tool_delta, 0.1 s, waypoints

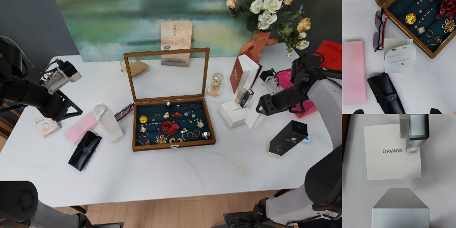R 335 522 393, -14 92 38, 96 3 28, 32. L -311 412 326, 33 87 36, 75 -1 -66, 63. Camera 696, -2 82 58, 100 2 0

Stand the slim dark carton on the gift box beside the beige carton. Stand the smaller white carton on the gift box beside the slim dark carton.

R528507502500511494481 L500500501500499500501
